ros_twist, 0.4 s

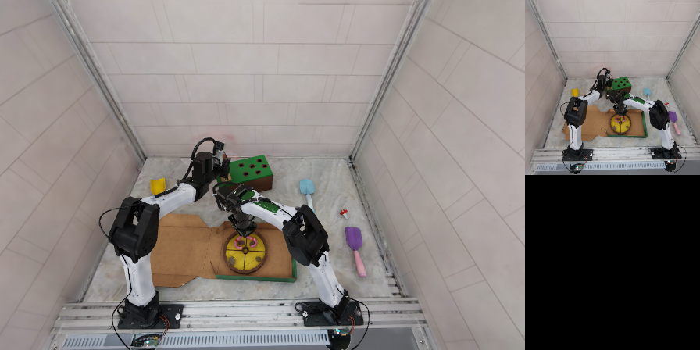R 271 4 69, -3 1 -100, 77 64 -2, 11. L 556 84 195, 89 -34 -30, 37 93 5, 30. Camera -122 -58 893, 64 -2 -77, -2 -100 1

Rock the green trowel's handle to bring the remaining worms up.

right_twist: {linear: {x: -0.001, y: 0.000, z: -0.004}, angular: {x: 0.00, y: 0.00, z: 0.00}}
right_gripper: {position: 0.007}
left_twist: {linear: {x: 0.000, y: 0.000, z: 0.000}, angular: {x: 0.00, y: 0.00, z: 0.00}}
left_gripper: {position: 0.030}
